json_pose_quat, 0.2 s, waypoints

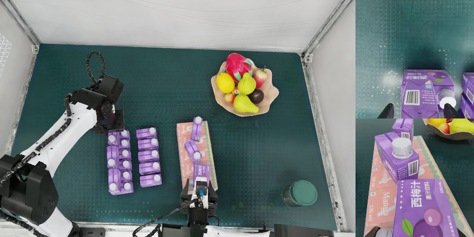R 172 -95 86, 92 -6 -38, -6 -100 1, 62. L 349 198 93, 13 5 -99, 15 -99 -3, 49. Camera 40 -20 907, 39 0 -92, 3 -100 2
{"right": {"position": [0.172, -0.095, 0.086], "rotation": [0.022, 0.830, -0.021, 0.557], "gripper": 0.062}, "left": {"position": [0.349, 0.198, 0.093], "rotation": [0.020, -0.995, -0.075, -0.065], "gripper": 0.049}}

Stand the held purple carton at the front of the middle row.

{"right": {"rotation": [0.022, 0.830, -0.022, 0.557], "gripper": 0.055}, "left": {"position": [0.349, 0.197, 0.091], "rotation": [0.019, -0.995, -0.075, -0.061]}}
